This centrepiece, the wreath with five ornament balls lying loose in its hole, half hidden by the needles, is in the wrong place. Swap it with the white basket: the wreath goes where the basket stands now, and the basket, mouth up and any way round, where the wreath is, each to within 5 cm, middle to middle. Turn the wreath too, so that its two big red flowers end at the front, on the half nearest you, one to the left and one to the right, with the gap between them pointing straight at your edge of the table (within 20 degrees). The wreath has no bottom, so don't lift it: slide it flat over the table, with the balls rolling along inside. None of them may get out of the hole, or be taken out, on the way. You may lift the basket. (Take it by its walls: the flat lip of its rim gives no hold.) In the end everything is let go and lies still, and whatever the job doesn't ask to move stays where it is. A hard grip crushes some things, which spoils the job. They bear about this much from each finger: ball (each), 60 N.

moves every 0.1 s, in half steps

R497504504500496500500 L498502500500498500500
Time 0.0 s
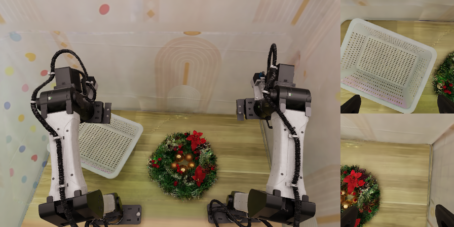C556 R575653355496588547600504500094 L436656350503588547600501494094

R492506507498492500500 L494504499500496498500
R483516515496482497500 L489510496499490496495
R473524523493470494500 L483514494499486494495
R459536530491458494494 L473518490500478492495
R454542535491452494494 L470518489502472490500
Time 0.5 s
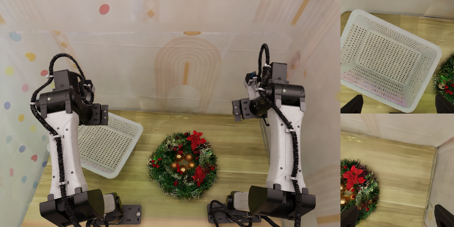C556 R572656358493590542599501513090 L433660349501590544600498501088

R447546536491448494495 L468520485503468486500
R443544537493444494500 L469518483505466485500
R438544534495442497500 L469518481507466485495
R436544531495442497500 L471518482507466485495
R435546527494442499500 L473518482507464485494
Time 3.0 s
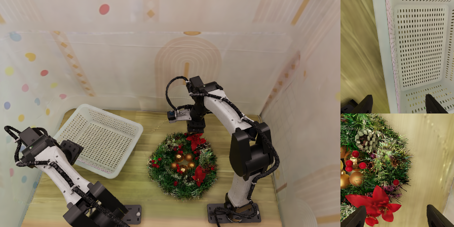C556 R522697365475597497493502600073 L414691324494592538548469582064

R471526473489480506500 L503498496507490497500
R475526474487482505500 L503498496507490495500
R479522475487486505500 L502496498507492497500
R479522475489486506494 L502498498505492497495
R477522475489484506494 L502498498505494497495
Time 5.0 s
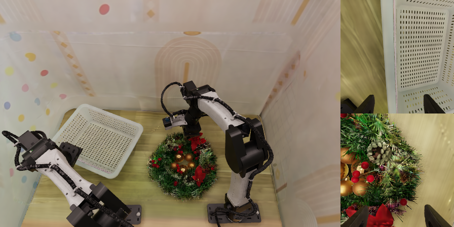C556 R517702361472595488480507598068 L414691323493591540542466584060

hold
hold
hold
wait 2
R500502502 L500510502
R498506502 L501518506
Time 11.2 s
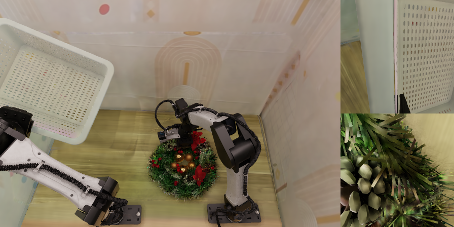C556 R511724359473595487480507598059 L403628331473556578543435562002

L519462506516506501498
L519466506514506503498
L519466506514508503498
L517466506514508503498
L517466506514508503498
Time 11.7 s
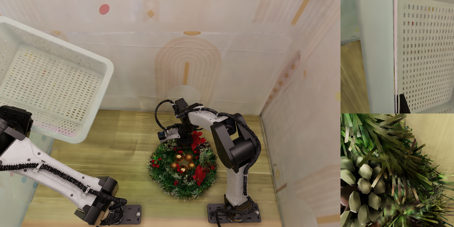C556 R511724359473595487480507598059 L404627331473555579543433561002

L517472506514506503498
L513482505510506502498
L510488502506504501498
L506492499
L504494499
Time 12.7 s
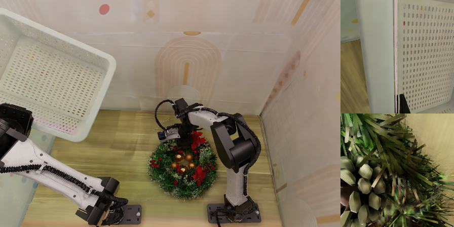C556 R511724359473595487480507598059 L406624331476551583545430556002

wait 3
R493500503500504500490
R487498505500508500490
R469498512500520500490
R454500517498530500490
R434502521498544502490 L496502499
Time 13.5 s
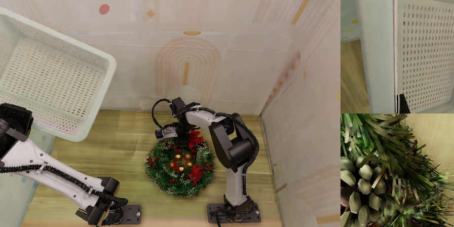C556 R507724361474596490485506599059 L406624331476551583545430556002

R426502523497554504490
R423502525497562504490
R421500526497566504490
R423500525497570504490
R424500523497570505490
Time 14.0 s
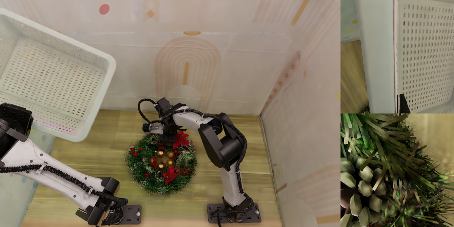C556 R494724364473596498514505599059 L406624331475551582545431556002

R427500517497570505490
R427500515497570505490
R428500513499570506490
R426498511499570506490
R429498507499570506490
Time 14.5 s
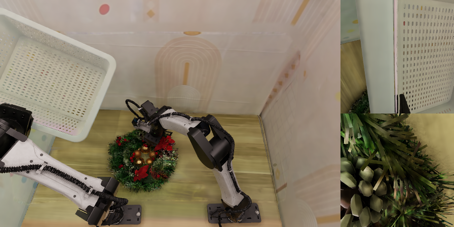C556 R481724366474596508545505589058 L406624331475551582545431556002

R429498507499570506490
R432500502499570506490
R435500499497572504490
R439502491495572503490
R441502488495570503490
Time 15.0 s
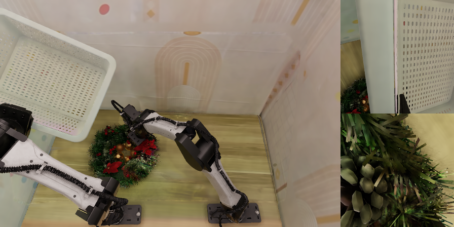C556 R466723366477595519572504569058 L406624331475551582545431556002

R443502482493570503490
R445502480494570501490
R445502480494568501490
R450502477494566501490
R464500476494560501490
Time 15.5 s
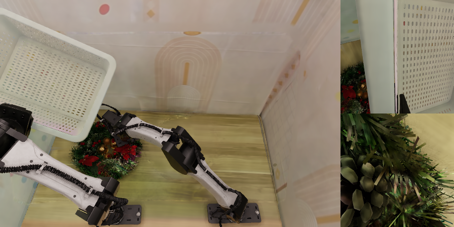C556 R452724364482595526591505542058 L406624331475551582545431556002

R476500479494552499490
R494500482494540499490
R501500486494532499490
R509500488496524497490
R506498493498518500490
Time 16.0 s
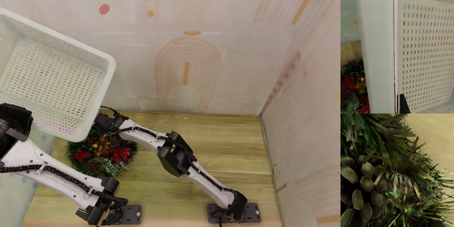C556 R449724362488596527596505527058 L406624331475551582545431556002

R502498492498514500490
R502500492498512500490
R500500492498510500520
R500500492498510502520
R501500494498508500515
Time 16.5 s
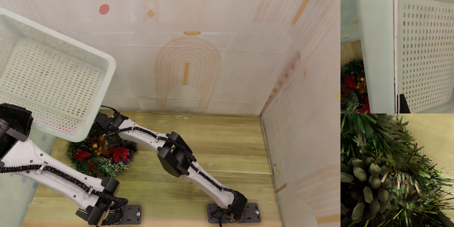C556 R449723362487595528597506523077 L406624331475551582545431556002

R506508493
R505508495
R509512494
R511504494
R510494492
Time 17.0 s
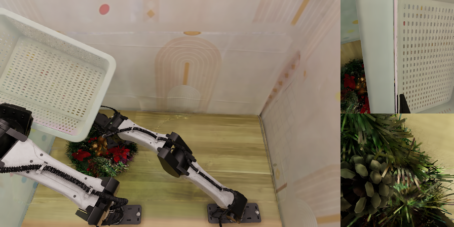C556 R449722362488595527598507521077 L406624331475551582545431556002

R517468489498498498500
R523442488
R546414493499498506500
R568386496498498510500
R578374508497498516500
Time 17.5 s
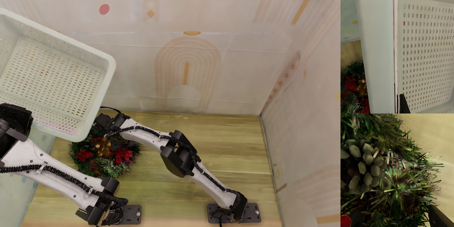C556 R456717358492597524598503521077 L406624331475551582545431556002

R568384527499496522500
R563414532497496522500
R544452522497494516500
R526464514497492516500
R516466510498490518500
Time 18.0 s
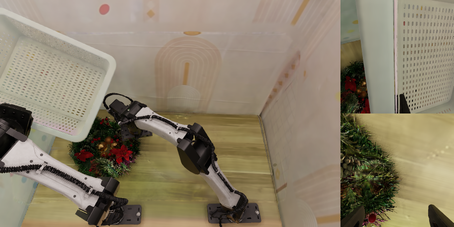C556 R469707362489597522598506519077 L406624331475551582545431556002

R518460512498490520500
R519450518500492520500
R512448519502494521500
R509454514502494519500
R511460508502492519500
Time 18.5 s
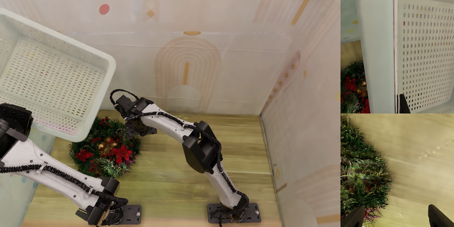C556 R473705363487597520598509519077 L406624331475551582545431556002

R510462510502492519500
R512462513502494519500
R505460515505494517500
R500462510505494517500
R496464507505494515500
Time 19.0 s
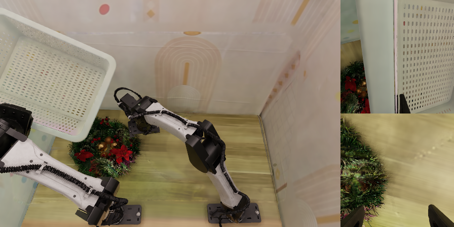C556 R475705364486597519598510519077 L406624331475551582545431556002

R494466507503494515500
R494464507505494515500
R494464507505494515500
R497468505503496515500
R497476505502496511500
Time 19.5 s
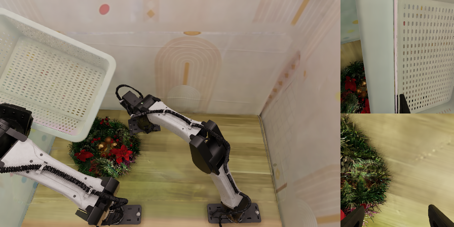C556 R475700365480596521597515521077 L406624331475551582545431556002

R495492503501498506500
R498506500
R498510498
R500506498
hold
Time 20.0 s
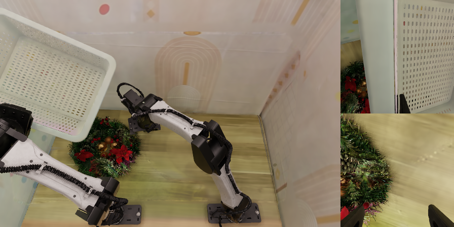C556 R475700365478595521596517522077 L406624331475551582545431556002

hold
R509498504 L506506499498502502498
R519494508 L512514501495506503498
R545482518 L529528500491512506498
R568472527 L545536499485520513498
R564464524 L549528498486520516498
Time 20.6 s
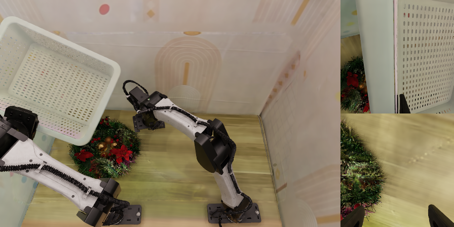C556 R481699368479595521596517521077 L408630332481556581547433557002

R567458520502500498500 L554526495486522518498
R572462509 L557534494486522518498
R583466505497498495500 L561546492482526517498
R569476500495498495500 L547532491486518516498
R572476497497498495500 L542530493486518516498
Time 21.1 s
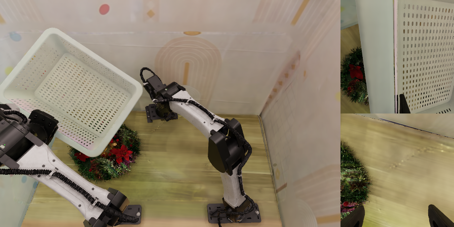C556 R493691374477594525596518520077 L417637332489561578559441555002

R575476491495496495500 L546536493485520515498
R586474491495498495500 L557548494483526515498
R567474494497498495500 L540532492487518512498
R568476488497498495500 L540532492489518514498
R571478482495496495500 L546538493487522514498
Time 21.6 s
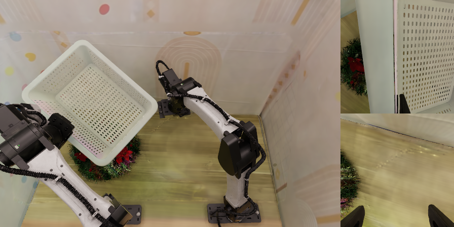C556 R506686376478594527596517520077 L426645333498568573569448551002

R579480482493498494500 L554546495485524513498
R585474483495500495500 L557550494485526513498
R582474479497500495500 L554550495485524513498
R571480474495498495500 L550548496487522512498
R569482472495498495500 L549546498487520512498
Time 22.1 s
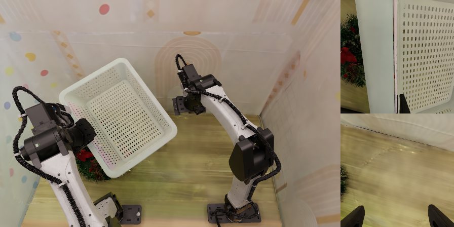C556 R521680376479593529597516518077 L439657333511576564581456539002

R567484473495498495500 L547548498487520512498
R563488470493498494500 L545544499490518510498
R560486470495498495500 L545546499490516508498
R558486467495498497500 L547548502490516508498
R552490466495498497500 L546544504492516509498
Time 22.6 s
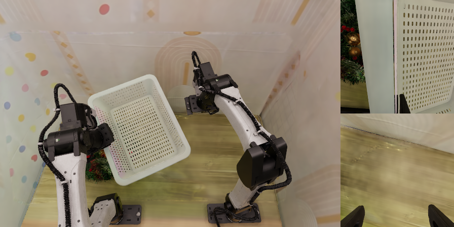C556 R533677374481593531597514517077 L451668333520583552589462526002

R552490468495500497500 L546546504492518509498
R548490467495498497500 L545546508492518507498
R544492466493498496500 L545546508492518507498
R544494466493500496500 L549550510491518506498
R540494466495500497500 L550554513491520506498
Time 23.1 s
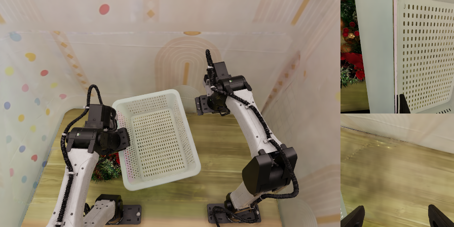C556 R542673372483593534598512516077 L463678334527587541593465512002

R538496465494500499500 L550554513491518504498
R536494465494500499500 L550554515491518504498
R536494467494500499500 L552554515493520505498
R531498468493498496500 L554554515493522503498
R532498466493498496500 L554558514493522503498
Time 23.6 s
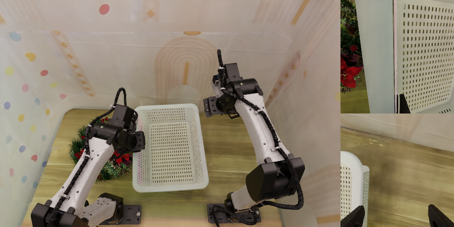C556 R549671369484592536598511515077 L474691336533590529594466498002

R532500466492500498500 L554558514493522503498
R528500465492500498500 L549548510496518501498
R528498465494500499500 L543548509496516499498
R528498463494500499500 L542550507496516499498
R530498463494500499500 L536550504496514499498
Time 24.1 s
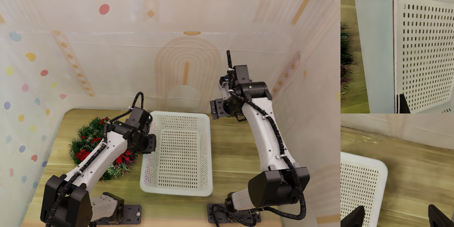C556 R555669366486592537599509514077 L483702338534592521594467489002

R530498463494500499500 L531548500496512499498
R526500465494500499500 L518536500498508498498
R524502464492500498500 L514530501498506498498
R522502466492500498500 L509522498
R520502465492500498500 L507520495
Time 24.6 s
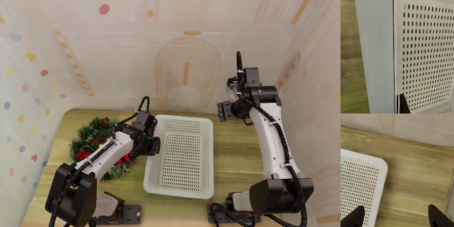C556 R561668362489591539599507513077 L486709339536591519593466486002

R517502467492500498500 L506514493
R515504468494500501500 L504510491
R510504473492500500500 L502506490496504501498
R505506477492500500500 L502506488496504501498
R500506482492498500500 L501506488496504501498
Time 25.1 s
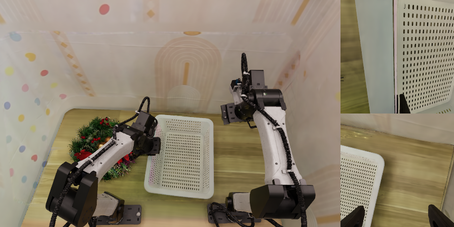C556 R563667360490591539599506512077 L486710340536591520593466485002

R499506484491498502500 L501506488496504501498
R499506484491500502500 L501504488496504501498
R499506484493500503500 L500504490
R499504487494500501500 L494492491496504501540
R500504492 L488480489496502501540
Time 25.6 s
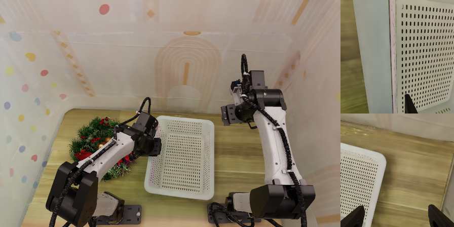C556 R564668358489592537599507512077 L487710339538591518592465484028

R499502494 L476454487497500504540
L468428487499500504515
L467418493504498503508
L465420491
L467436483499498506500
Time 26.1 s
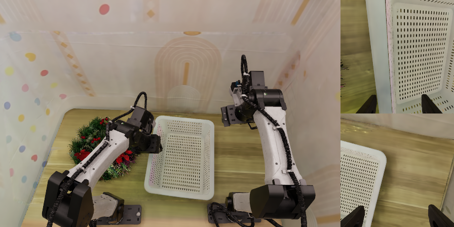C556 R564668358489593536599507512077 L485700338539590518592464483055

L467446481496498507500
L471450484497498505500
L472454486
L476458487
L480466490
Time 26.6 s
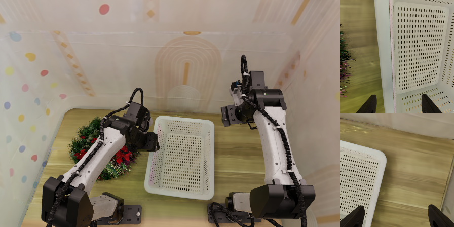C556 R564668358489593536599507512077 L483695337539591516592464483055

L480468490
L479466492
L479462493503498505500
L480460496503498505500
L481466494503498505500
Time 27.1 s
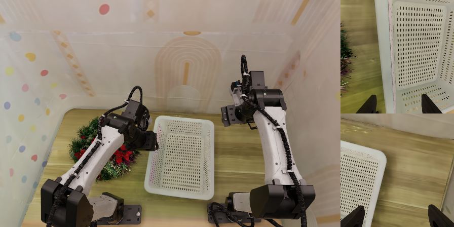C556 R564668358489593536599507512077 L482691336539591515592464483055

L481474494503496505500
L481480494
L482480496504496503500
L482480496504496503500
L484480497504496503500
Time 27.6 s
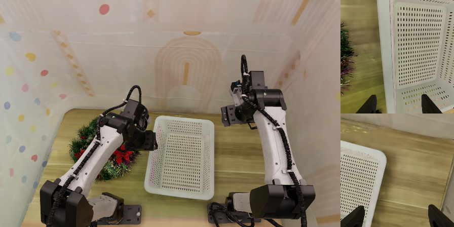C556 R564668358489593536599507512077 L481690336538591516592464484055

L488482498
L490490498
L492498500
L494502501
L495502503
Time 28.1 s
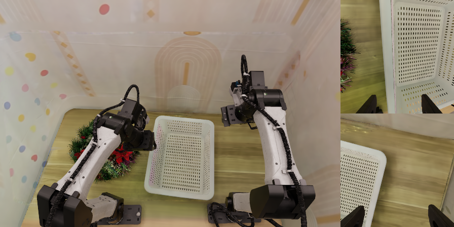C556 R563668358489593536599507512077 L480688335538591516592464484055

L497502504
hold
hold
hold
hold
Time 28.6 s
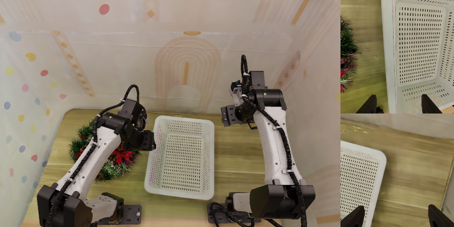C556 R563668358489593536599507512077 L480688335538591517592465484055

hold
hold
hold
hold
hold
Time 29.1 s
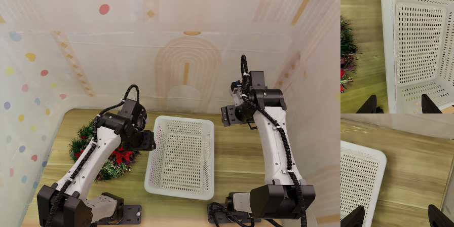C556 R563668358489593536599507512077 L480688335537591517592465484055

hold
hold
hold
hold
hold
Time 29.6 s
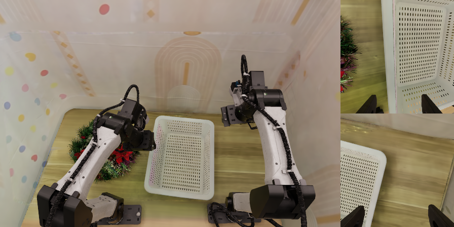C556 R563668358489593536599507512077 L480688335537591517592465484055

done
